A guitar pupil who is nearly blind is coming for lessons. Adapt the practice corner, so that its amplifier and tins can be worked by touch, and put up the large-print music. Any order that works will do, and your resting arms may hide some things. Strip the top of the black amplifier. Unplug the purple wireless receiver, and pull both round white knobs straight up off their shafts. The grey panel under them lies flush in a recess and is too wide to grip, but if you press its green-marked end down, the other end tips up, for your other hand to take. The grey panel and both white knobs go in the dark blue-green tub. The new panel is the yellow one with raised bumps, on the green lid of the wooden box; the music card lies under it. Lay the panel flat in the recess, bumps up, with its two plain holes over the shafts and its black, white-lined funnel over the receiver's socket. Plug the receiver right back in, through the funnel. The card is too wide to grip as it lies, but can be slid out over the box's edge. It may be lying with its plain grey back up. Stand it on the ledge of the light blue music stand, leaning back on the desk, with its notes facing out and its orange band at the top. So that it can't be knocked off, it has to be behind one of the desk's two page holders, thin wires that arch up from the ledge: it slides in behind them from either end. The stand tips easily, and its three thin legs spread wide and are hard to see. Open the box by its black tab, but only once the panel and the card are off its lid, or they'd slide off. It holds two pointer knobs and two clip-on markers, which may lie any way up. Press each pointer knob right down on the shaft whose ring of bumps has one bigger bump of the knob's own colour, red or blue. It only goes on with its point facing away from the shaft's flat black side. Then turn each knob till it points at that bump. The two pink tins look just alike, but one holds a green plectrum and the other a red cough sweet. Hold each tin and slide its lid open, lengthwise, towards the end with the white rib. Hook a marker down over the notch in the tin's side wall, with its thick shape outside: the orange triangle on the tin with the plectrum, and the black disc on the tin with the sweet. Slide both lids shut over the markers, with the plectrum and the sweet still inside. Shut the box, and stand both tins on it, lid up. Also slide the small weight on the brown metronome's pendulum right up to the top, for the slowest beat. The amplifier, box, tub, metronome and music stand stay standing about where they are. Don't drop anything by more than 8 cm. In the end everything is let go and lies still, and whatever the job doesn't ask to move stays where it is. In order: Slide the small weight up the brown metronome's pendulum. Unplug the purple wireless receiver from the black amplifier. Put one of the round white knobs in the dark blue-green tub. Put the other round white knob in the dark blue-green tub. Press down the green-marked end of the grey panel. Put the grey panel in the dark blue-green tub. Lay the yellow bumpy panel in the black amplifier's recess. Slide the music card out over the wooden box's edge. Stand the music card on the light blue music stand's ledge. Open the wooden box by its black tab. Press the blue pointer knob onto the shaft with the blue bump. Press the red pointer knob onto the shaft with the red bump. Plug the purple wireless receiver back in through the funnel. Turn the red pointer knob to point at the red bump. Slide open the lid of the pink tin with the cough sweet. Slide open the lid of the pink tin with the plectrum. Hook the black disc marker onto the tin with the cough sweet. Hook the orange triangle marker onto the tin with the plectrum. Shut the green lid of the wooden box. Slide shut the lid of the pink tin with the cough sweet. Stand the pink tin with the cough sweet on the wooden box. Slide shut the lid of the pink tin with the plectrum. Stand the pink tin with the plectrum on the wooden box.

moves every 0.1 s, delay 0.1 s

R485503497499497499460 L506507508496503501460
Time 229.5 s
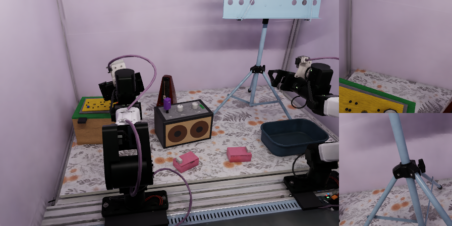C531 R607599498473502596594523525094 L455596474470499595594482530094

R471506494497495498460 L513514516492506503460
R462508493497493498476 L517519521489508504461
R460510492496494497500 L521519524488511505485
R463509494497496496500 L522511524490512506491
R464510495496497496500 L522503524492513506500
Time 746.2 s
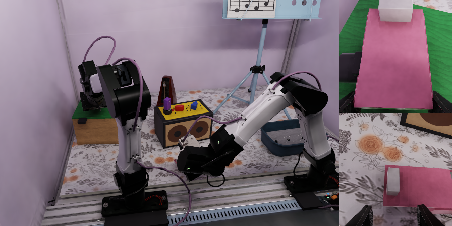C531 R514655429464559572582484555034 L426628485474567570593500536052

L489504503505493503500
L492511499502494502500
L494514497501494501500
L494511497501495501500
L494510497501495502500
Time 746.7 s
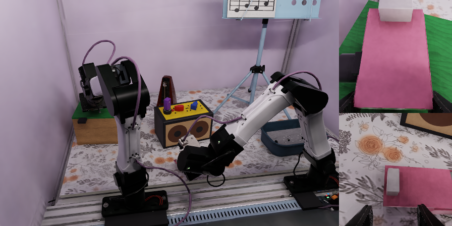C531 R514654429464559572582484555034 L424630486471563572593500537052

L493510497501495502500
L494511497501495502500
L494509497500495501500
L494507497500495501500
L495506496500495501500
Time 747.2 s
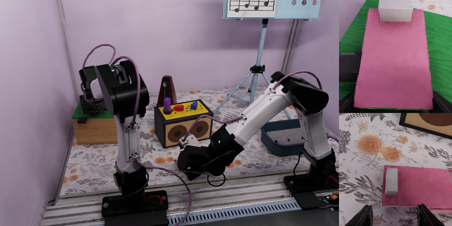C531 R514654429464559572582484555034 L424631487470562572593500538052

L495506496499495501500
L495506495499495501500
L495506495499495500500
L495506495499495500500
L497506495499496500500
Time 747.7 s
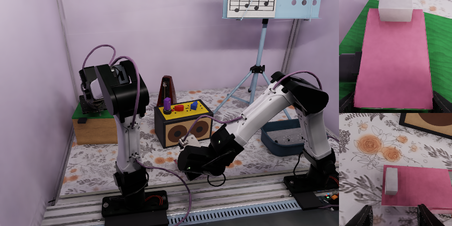C531 R514654429464559572582484555034 L423631487469561573592500539052

L498506496498497500500
L499506495
L499506495497499500500
L500506495
L501506496
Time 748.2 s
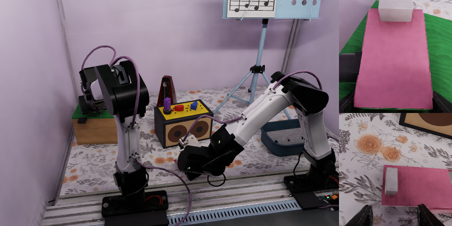C531 R514654429464559572582484555034 L422632487467560573591500541052

L502506496
L501506496
L501506496
L501506496
L502506497
L502506497
L502506497
L502505497
L502505497
L502505497
L502505497
L502505497
L501503499499500500520
L500500500501500500520
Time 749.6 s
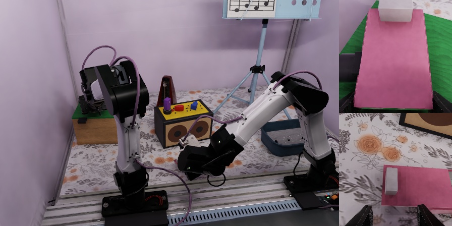C531 R514654429464559572582484555034 L423632486467561572591501542054

L499495504503501500515
L501493507504502500500
L502493508504502500500
L503493508504503500500
L505483503505503499500
L507473497505503499500
L510465491504503499500
L512456490505503500500
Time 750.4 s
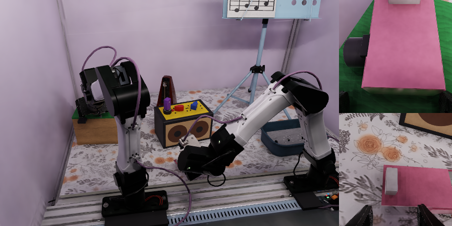C531 R514654429464559572582484554034 L423633483465565568590503544071

L519451490504507500500
L526448491503510499500
L525450497504511499500
L530453498503513499500
L537460498501516498500
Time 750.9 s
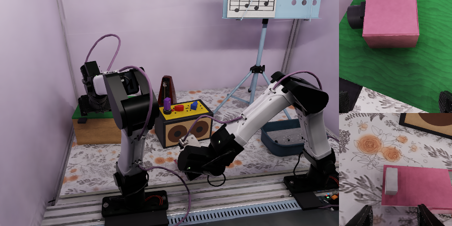C531 R514654429464559572582484554034 L430627473471573562592504539071

L537464500501516497500
L539463499501516497500
L541465498500517497500
L537466501501515498500
L539468500500516498500
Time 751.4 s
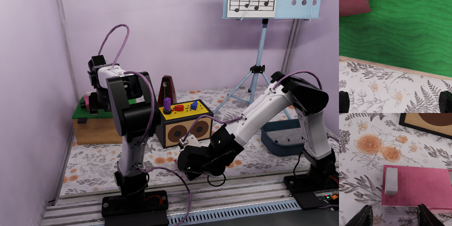C531 R514654429464559572582484554034 L444625466485583554597503522071

L540470500499516498500
L535472502501514498500
L537473502500514499500
L538476500499514499500
L534476504501512500500
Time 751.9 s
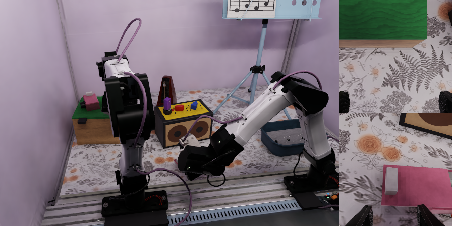C531 R514654429464559572582484554034 L458624460497590543600502503071

L535479504500512500500
L535484504499512500500
L532484507500510500500
L535486507499510500500
L537488507498510500500
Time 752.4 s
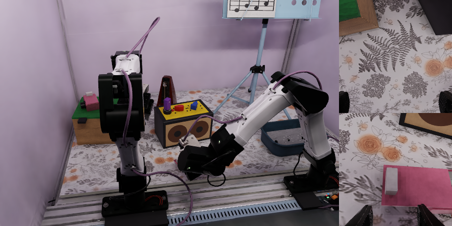C531 R514654429464559572582484554034 L472625456503596529598502482071

L534487510500508499500
L536490510500508499500
L538492510499507499500
L535491512500506499500
L541495512499508499500
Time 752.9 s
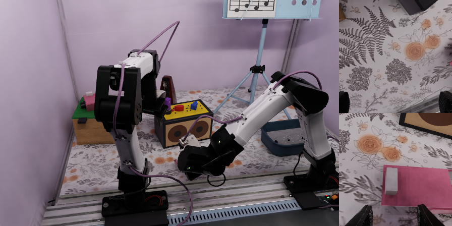C531 R514654429464559572582484554034 L484628452502599514593503464071

L541497512499507499500
L539496513500506499500
L543499513500507499500
L544501514499507499500
L543500514500507498500
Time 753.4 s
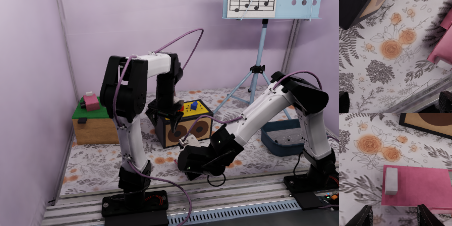C531 R514654429464559572582484554034 L496633451497600501586503449071

L545504514499507499500
L546506514499508499500
L545505514499507499500
L547508514499508499500
L548510513498508500500
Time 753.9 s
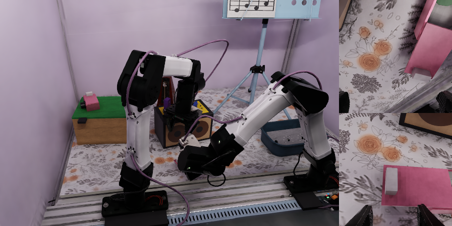C531 R514654429464559572582484554034 L509640451489599490576502435071

L546509513499507499500
L548512513498508500500
L546513512498508500500
L546513513498508500500
L536508511500506499500
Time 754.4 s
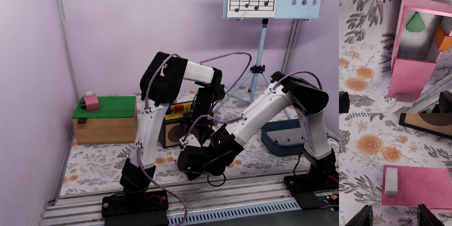C531 R514654429464559572582484554034 L523648452479596483566501425071

L531505510500505498500
L528501510501504498500
L530501511501504497500
L529503509501504497500
L525502506501503497500
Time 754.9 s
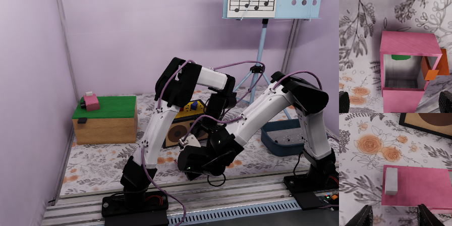C531 R514654429464559572582484554034 L530654454472594480559500419071

L523500507501502496500
L522499508501502496500
L522499508502502496500
L522499507502502496500
L522499506502501496500
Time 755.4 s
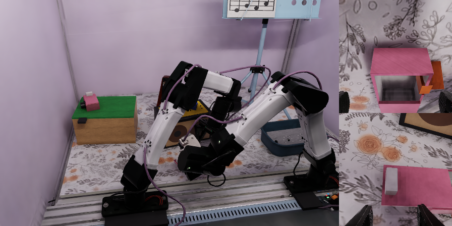C531 R514654429464559572582484554034 L533656454469593479555500417071

L520497507502500495500
L518495507503499495500
L515494506503499494500
L515494506503499494500
L516494507503499494500
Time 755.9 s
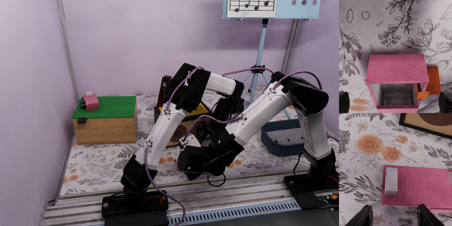C531 R514654429464559572582484554034 L535657454467592479553500415071

L516494507503498494500
L514495506503498494500
L509498502502499496500
L505501500
L505501500
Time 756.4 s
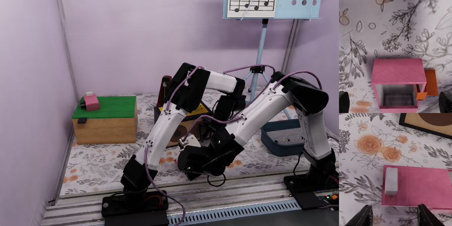C531 R514654429464559572582484554034 L537656456470593481553500415071

L504501501
L503500501
L502500501
hold
hold
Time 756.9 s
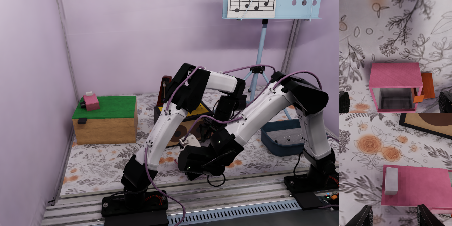C531 R514654429464559572582484554034 L538656456472594482553499415071

hold
hold
hold
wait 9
R495503505500502500500 L497505498
R491506510 L495511497
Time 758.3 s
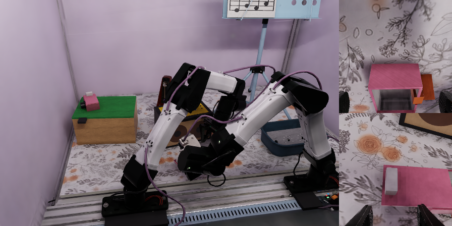C531 R514654429464559572582484554034 L538656456472594481554499416071

R487508512500503500500 L495515496500499500500
R487507510 L499512500
R487508508 L501511502
R489507505 L501509502
R488507506 L500510500
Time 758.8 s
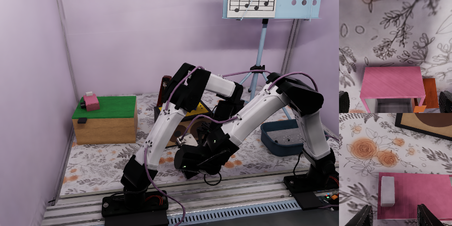C531 R513656433466559573584484552034 L536660454471594480554499416071

R488509507 L500509500
R488509507 L501509501
R488510506 L501508501
R489509504 L501507501
R490508501 L502504502
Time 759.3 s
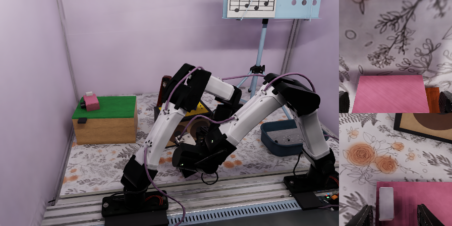C531 R511657436467559574585484551034 L535664452470593480554499416071

R491507499 L502502502
R492506499 L503500503
R492506498 L502500502
R492506499 L502500502
R493505499 L502500502
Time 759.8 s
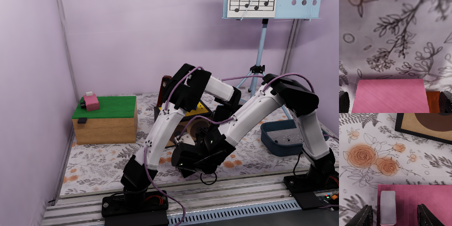C531 R510658436466558574584484551034 L535665453471594481554499416071

R494502499 L502500502
R496499499 L502500501
R497498499
hold
hold
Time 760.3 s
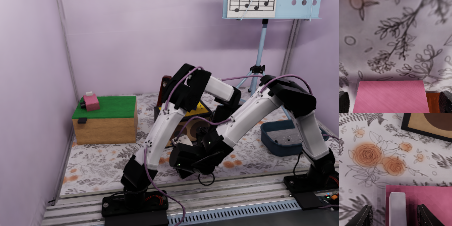C531 R509659436465559573584484552034 L535665453471594481554500416071

hold
hold
R501501500500500500475 L501500501500500500475
R501501500500500500475 L501500501500500500475
R501501500500500500484 L500500501500500500484
R501500500501500500493 L501500500500500500495
